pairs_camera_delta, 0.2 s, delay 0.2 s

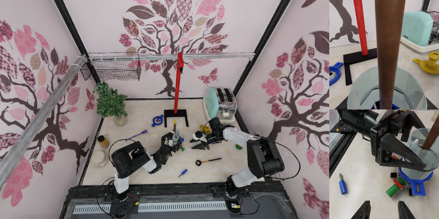R 175 219 829, -86 40 32, -11 -75 65, 35. L 61 176 869, 42 -61 67, 91 32 -29, 70. Camera 894, -1 -65 -76

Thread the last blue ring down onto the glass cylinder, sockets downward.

R: position x=+0 y=+0 z=+0 rotation rx=-0.1 ry=+0.0 rz=+0.0 grip=+1 | L: position x=-2 y=+2 z=+0 rotation rx=+0.0 ry=-0.4 rz=+0.3 grip=+18
